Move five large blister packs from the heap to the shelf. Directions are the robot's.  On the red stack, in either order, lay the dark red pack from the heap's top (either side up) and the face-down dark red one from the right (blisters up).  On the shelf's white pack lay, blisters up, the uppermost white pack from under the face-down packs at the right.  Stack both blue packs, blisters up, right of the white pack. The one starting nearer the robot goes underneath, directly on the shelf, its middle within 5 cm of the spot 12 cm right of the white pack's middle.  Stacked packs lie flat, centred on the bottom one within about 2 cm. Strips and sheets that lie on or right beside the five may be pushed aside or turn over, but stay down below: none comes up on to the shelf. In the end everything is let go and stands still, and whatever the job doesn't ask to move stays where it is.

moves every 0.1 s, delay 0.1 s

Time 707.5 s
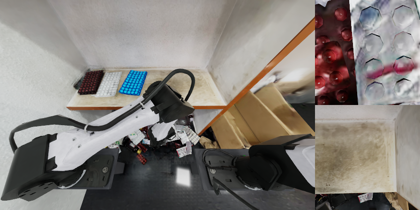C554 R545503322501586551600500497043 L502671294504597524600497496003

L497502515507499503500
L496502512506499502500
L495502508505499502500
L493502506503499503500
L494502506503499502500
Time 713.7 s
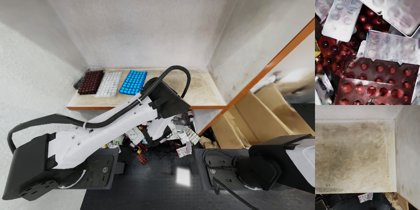C554 R545503322501586551600500497043 L489663308487583554596497528003

L482518498500498504500
L483517498500498504500
L483517498500498505500
L483518497500498504500
L482519496499498504500
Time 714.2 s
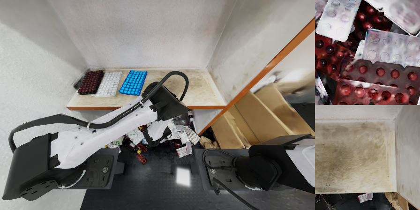C554 R545503322501586551600500497043 L489666309487582556596496529003

L482519494498498504500
L482518493497498504500
L482518491496498504500
L482518490496499503500
L484518491496499503500
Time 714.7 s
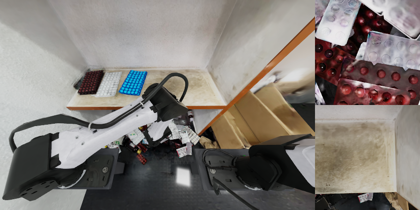C554 R545503322501586551600500497043 L489667310485580558596496529003

L482518490495499503500
L482518490495499503500
L482518489495499503500
L482518489495499503500
L483517489495499503500
L483517488495499503500
L483517488494499503500
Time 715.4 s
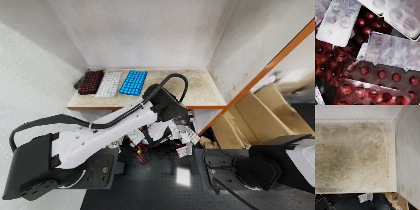C554 R545503322501586551600500497043 L489667311485579559595496530003

L483517488494499502500
L484517488494499502500
L483517488494499502500
L500500500500500500500
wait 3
L498504497
L497506496
L495507494
L494509492
L492509489
L490509486
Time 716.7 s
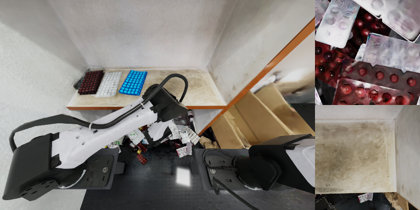C554 R545503322501586551600500497043 L489666312485578560595495530003

L490509483
L490510482
L488510481
L486510480497499502500
L484510479497499502500
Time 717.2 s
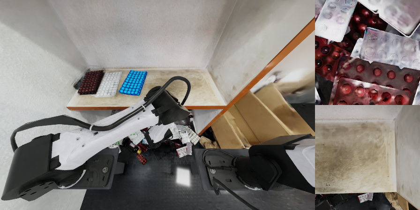C554 R545503322501586551600500497043 L491666310487578561595493530003

L483510478497499502500
L481510478497500503500
L481510478497500503500
L481509482497499504500
L481509482497499504500
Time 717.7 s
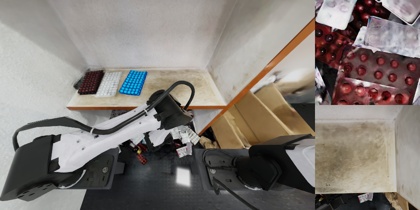C554 R545503322501586551600500497043 L491667306488578561595492529003

L482509482497499503500
L482509483497499504500
L481509485497499504500
L481508488497499504500
L482508488497500504500
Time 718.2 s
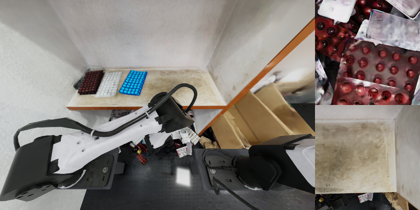C554 R545503322501586551600500497043 L491667304488578561595491530003

L482508488497500504500
L481508488497500505500
L483508489497500504500
L486506492498500503500
L492504494
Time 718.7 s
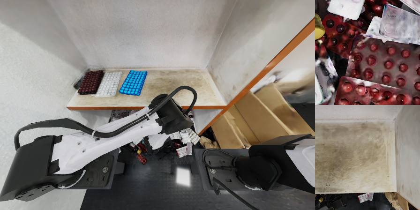C554 R545503322501586551600500497043 L488668303486578561595493530003

L497503497
L499503497
L499503498
L499503498
L499502499
L499502499
L499502499
L499502499
L500502499
L500502499
L499502499
L499502499
L499502499
L499502499
L502490499498501500500
L506479499
L516469498497505498500
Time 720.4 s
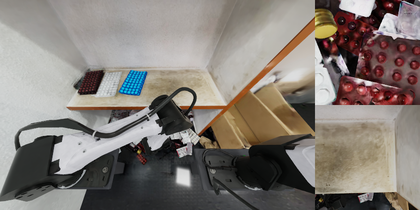C554 R545503322501586551600500497043 L484668300484579559595497530003

L537461504499507494500
L552461505499511491500
L556465504498513491500
L542474504499511494500
L538479502499511495500
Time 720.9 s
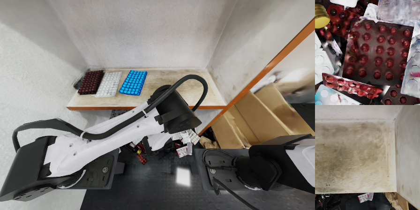C554 R545503322501586551600500497043 L491660296492585552598496521003

L536481501499511496500
L538480501499511495500
L536480505501508494500
L534482506502507494500
L531483506502507495500
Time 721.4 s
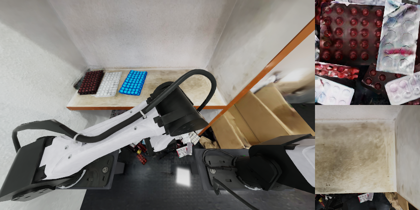C554 R545503322501586551600500497043 L497658292499589546599495511003

L531483507502507495500
L532482508503506495500
L532482508503506495500
L533482508503506494500
L534481509503506494500
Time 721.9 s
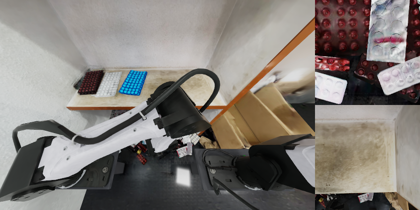C554 R545503322501586551600500497043 L500658290502591542600495505003

L532481511504504494500
L530482512505503494500
L527483513506502494500
L527483513506502494500
L526483513506502495500
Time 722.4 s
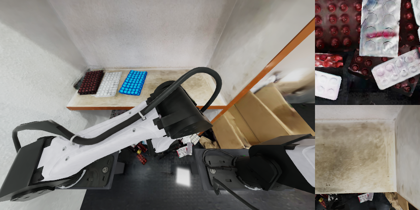C554 R545503322501586551600500497043 L501658289504592540600495502003

L525483513506502495500
L522484512506501495500
L513489509505500498500
L505495506503500499500
L502498504
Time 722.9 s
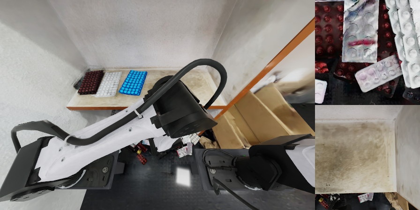C554 R545503322501586551600500497043 L507654291508590543600491500003

L501499502
L501499502
hold
hold
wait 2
L502504501500506501540
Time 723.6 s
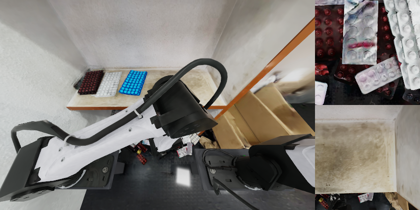C554 R545503322501586551600500497043 L507654291508589544600491500003

L502509501500513503540
L499515500499520505532
L493522498498523508514
L484531495496525511506
L482535492496527512500
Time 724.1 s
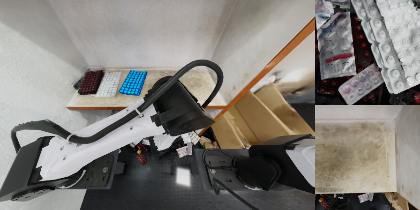C554 R545503322501586551600500497043 L512654294517588545598490482055

L484535492496524511500
L486533491496519509500
L486529490495515507500
L486525491495511506500
L486522491496507505500
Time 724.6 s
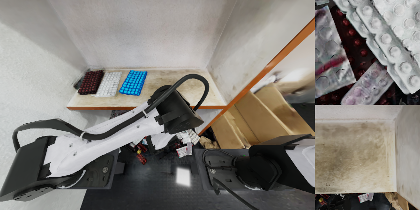C554 R545503322501586551600500497043 L511662294521589540591497459055

L486522491496504504500
L485521490496502503500
L485521490496501503500
L484521490496501503500
L485520491496501503500
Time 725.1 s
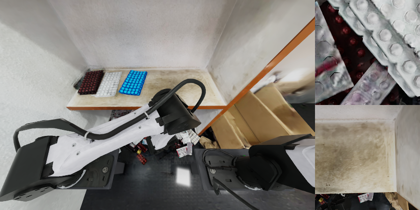C554 R545503322501586551600500497043 L512666294521589539589498455055

L485517490496501503500
L485515491496500503500
L485514491496500503500
L485514490496500503500
L484514490496500503500
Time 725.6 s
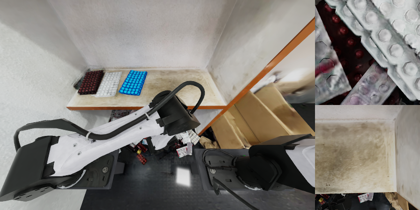C554 R545503322501586551600500497043 L512667294522589539589498455055

L483514490496500503500
L486511491496500503500
L492506495497500501500
L497502498
L497501499
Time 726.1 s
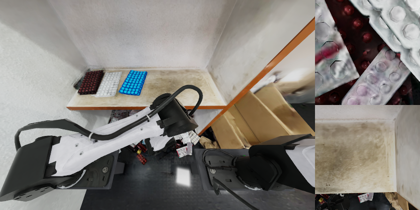C554 R545503322501586551600500497043 L508670292520591536589499455055

L498501500
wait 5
L500502500
L500504500
L499506500
L499508500
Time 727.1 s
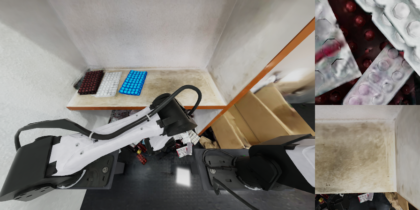C554 R545503322501586551600500497043 L508671292520591536589498455055

L499510500
L498512499
L497512498
L494512497
L493512491496501503500
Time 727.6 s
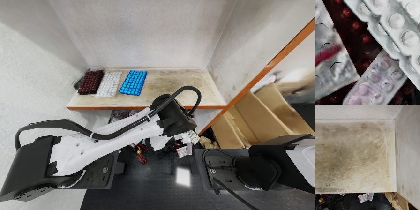C554 R545503322501586551600500497043 L510671293521590538589498455055

L492512486495501504500
L494511483494501504500
L493511480492500505500
L492511477491500505500
L493511474490502505500
L492511470489503506500
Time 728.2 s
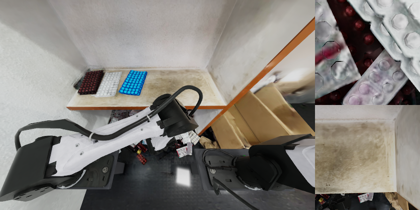C554 R545503322501586551600500497043 L509671293519591538591499459055

L492511467487505506500
L492511463485505506500
L492511461482506506500
L493511463483506505500
L492512462483506504500
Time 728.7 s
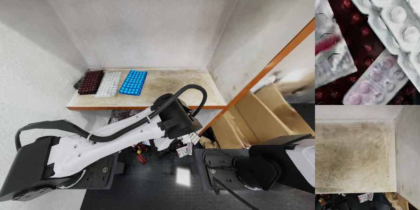C554 R545503322501586551600500497043 L510670291514593535592501461055

L492511462483506505500
L491511461483506505500
L491511461482506505500
L490511461482506505500
L490511461482506505500
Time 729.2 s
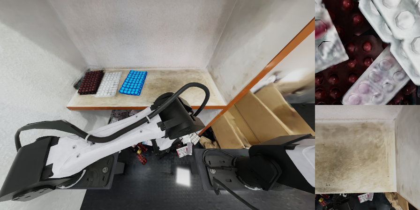C554 R545503322501586551600500497043 L510671288512595529592501461055

L489511463484506504500
L489511466486505504500
L488511468487505504500
L487511468488505504500
L487511469488506504500
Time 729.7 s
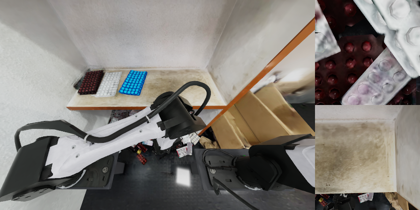C554 R545503322501586551600500497043 L511671286511596524592499460055

L487511469488506504500
L487510470488506504500
L487510470488505504500
L487510470488505504500
L487510470489505504500
L487510471489505504500
L487510471489505504500
L487510471489505504500
L487510471489505504500
L487510471489505504500
L487510471489505504500
L487510472489505504500
L486510472489505504500
L486510472489505504500
L500500500500500500500
hold
L499501498
L497501495
L495503493
L494506492
L492506489497502502500
L490505487496502503500
L488505484495502503500
L488505483495503503500
L487505481494503504500
L485505478494504505500
L485505476493504504500
L484504474492505505500
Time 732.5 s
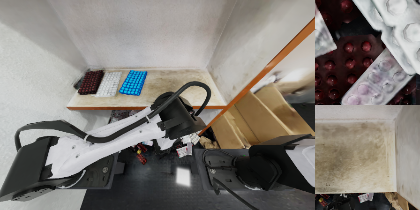C554 R545503322501586551600500497043 L511671285512597523592498460055

L482504473491505505500
L481504472491505506500
L482504473491504506500
L482504473491504506500
L481504473491504506500
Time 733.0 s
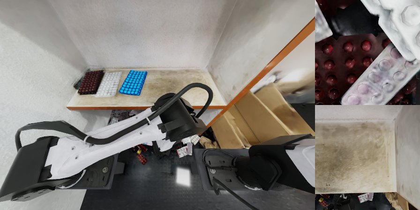C554 R545503322501586551600500497043 L510671283512597521591498459055

L481504474491504506500
L482504476492504505500
L482504478493504505500
L482504479493504505500
L483504480494503505500
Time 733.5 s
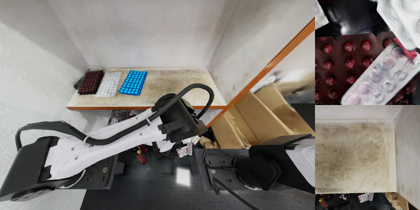C554 R545503322501586551600500497043 L510671281511598518591497458055

L484504481494503505500
L484504481494503505500
L484504481494503505500
L484504481494503505500
L484504482494503505500
L484504482494503505500
L484504482495503505500
L484503482495503505500
L484504482495503505500
L484504482495503505500
L484504482495503505500
L500500500500500500500
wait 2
L498501496
L498491497
L499481498
L504472501499498499500
L515464507500495497500
L528461514501489493500
